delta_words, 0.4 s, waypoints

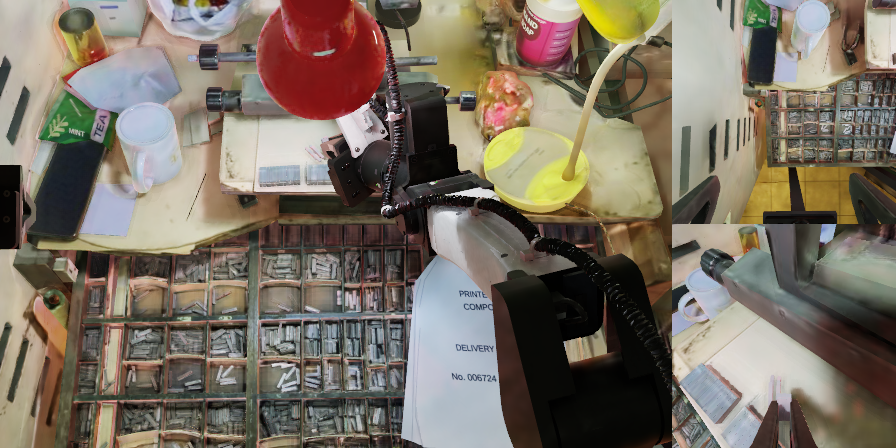R -5 680 497, -57 52 64, 75 2 66, 8. L -324 515 304, -1 89 45, 100 0 1, 94. Camera 824, 0 87 49, 100 0 0

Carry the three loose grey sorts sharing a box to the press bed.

R right 2 up 4 away 1 tipaway 2 close 8 L right 0 open 1
